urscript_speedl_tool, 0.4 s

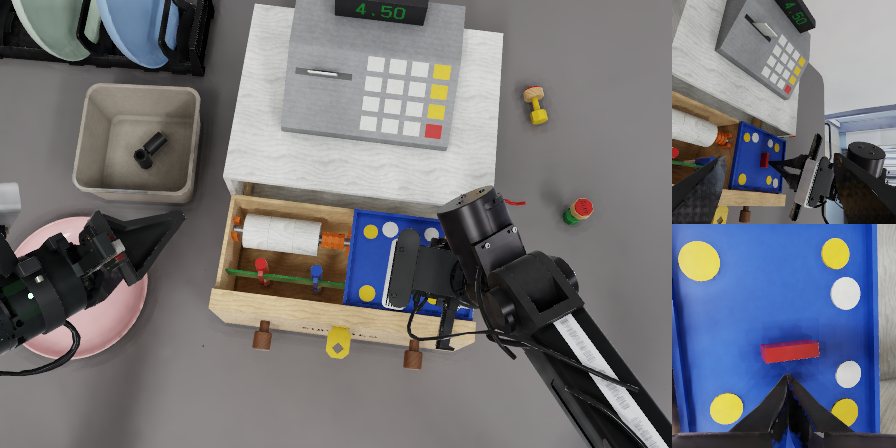R 132 769 166, -21 94 28, 19 -25 95, 0. L -149 561 152, 66 47 58, 55 -83 4, 62. Camera 907, 2 96 28, 100 -2 0

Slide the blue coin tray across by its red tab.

speedl(in_tool([0.001, 0.001, -0.001, 0.00, 0.00, 0.00]), a=5) # right
rq_move(255) # right
speedl(in_tool([0.001, 0.000, 0.000, 0.00, 0.00, 0.00]), a=5) # left
rq_move(68) # left
